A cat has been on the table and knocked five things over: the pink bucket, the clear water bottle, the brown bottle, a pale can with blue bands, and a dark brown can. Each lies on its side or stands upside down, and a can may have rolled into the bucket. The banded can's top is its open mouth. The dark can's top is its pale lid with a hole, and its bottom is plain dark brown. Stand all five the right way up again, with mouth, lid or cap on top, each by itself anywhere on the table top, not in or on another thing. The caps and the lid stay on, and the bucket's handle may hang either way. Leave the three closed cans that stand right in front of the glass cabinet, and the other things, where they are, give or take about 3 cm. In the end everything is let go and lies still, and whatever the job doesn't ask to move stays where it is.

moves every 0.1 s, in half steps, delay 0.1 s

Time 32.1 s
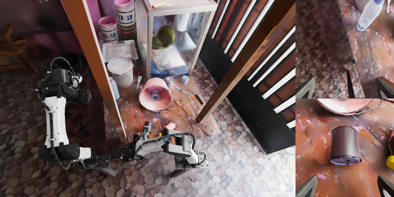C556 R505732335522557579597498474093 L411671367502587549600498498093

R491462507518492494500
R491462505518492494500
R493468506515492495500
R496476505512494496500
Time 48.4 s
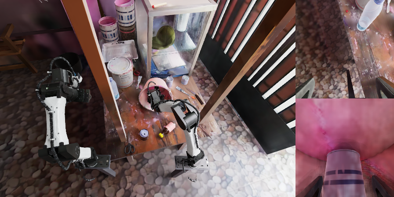C556 R523735417509558581600497492075 L411671367502587549600498498093

R490504498
R492504499
R494502498
R496502498
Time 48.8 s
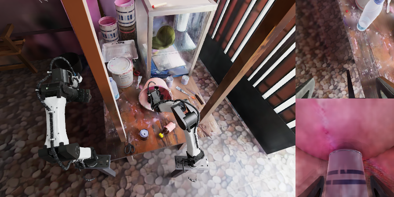C556 R522735417507558581600498493071 L411671367502587549600498498093

R498502499500500500460
R498502499500500500460
R500500500500500500460
R500500500500500500460
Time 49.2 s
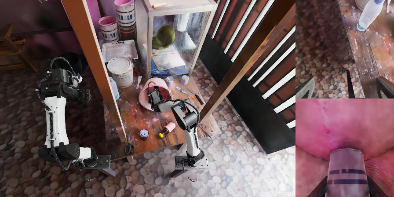C556 R522735417506559581600498494054 L411671367502587549600498498093

R500500500500500500460
R499484487
R498466473
R501458446
R501450418
R500446407
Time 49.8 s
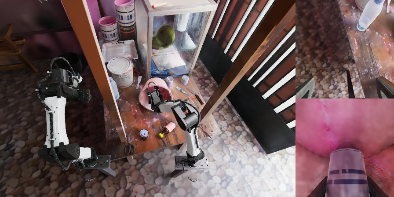C556 R521734414505559580600498495054 L411671367502587549600498498093

R502444408
R512448408503508497490
R521456403502510496490
R524464427502510496490
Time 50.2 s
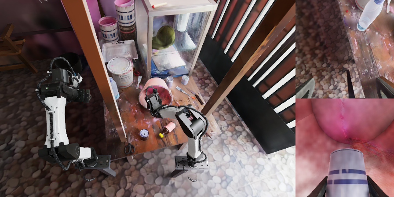C556 R518728401502559581600500498054 L411671367502587549600498498093

R516466429495514502490
R512468425485516509490
R513474432486514507490
R506472440479516513490
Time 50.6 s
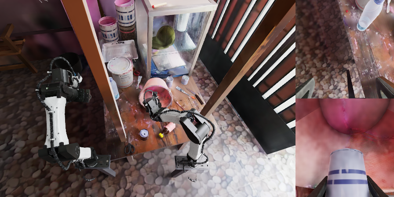C556 R516725391501562578600503496054 L411671367502587549600498498093

R499474450473520519490
R488474450464522524490
R481474447460522529490
R482484438456524527490
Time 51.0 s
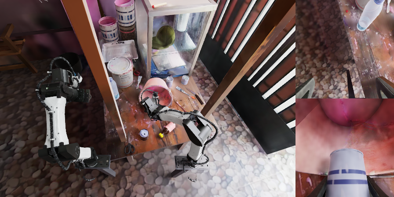C556 R514721387500570571598513487054 L411671367502587549600498498093

R487494432451524523490
R486502429450524522490
R484510428447526519490
R480520429445526518490
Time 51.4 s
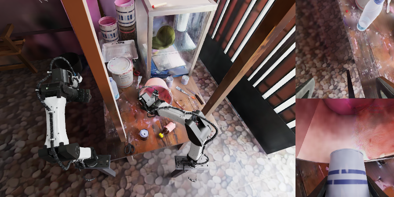C556 R508717383494581558593527473054 L411671367502587549600498498093

R473522428446526516490
R468524431445524518490
R464526431447524519490
R462528435447524519490
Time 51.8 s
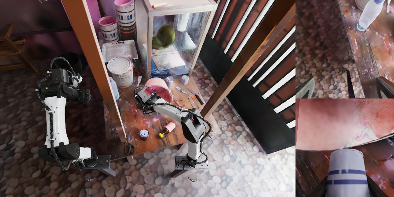C556 R501718378487591540585531457054 L411671367502587549600498498093

R462528435445522518490
R461524436445522518490
R466520436444520520490
R472514437443520517490
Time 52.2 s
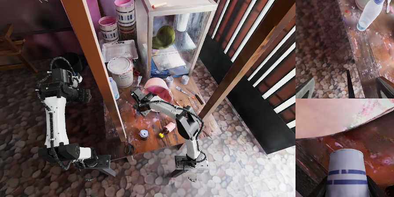C556 R493722375478595523575532442054 L411671367502587549600498498093

R476510438441520517490
R481506440439522516490
R485502442439522516490
R493500445438522513490
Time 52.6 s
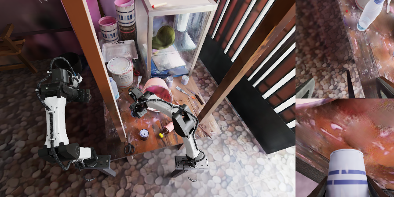C556 R485724369467594504566526430054 L411671367502587549600498498093

R494498448438522513490
R495500448436522513490
R495502448434522512490
R501510455448516506490
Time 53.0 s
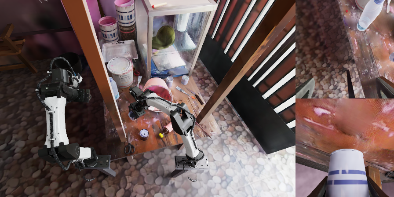C556 R482725366457589487557515419054 L411671367502587549600498498093

R505512461460512503490
R510512465470506500490
R513516469475506498490
R516524472476504496490
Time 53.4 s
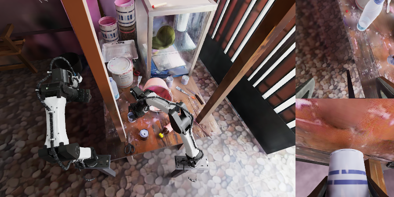C556 R480726364452585477553507415054 L411671367502587549600498498093

R518532473476504495490
R519532475478504495490
R519524475481504494490
R519516475483504495490
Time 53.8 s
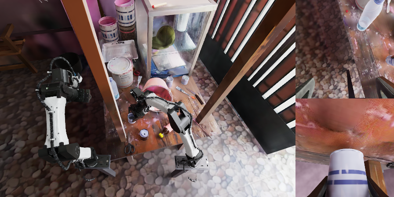C556 R480729363452584475552504415054 L411671367502587549600498498093

R518512477483504495490
R519512475483504493490
R521510476483504493490
R521510476483502493490
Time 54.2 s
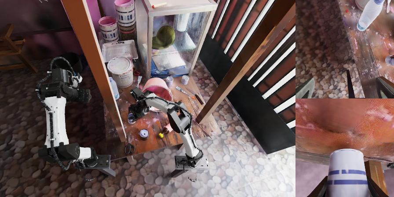C556 R480729363451584475552504414054 L411671367502587549600498498093

R517508479485502494490
R513504484489502495490
R513504484492500494490
R510504487493500495490
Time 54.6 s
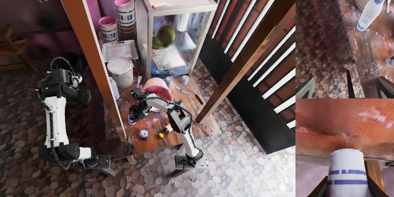C556 R481730362452583472551500414054 L411671367502587549600498498093

R505500493
hold
hold
hold
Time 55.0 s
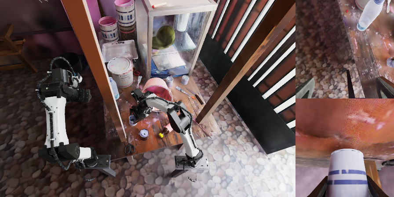C556 R482731361453583469551497414054 L411671367502587549600498498093

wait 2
R499508502
R498516504
R499522502
R498526504
R496526505
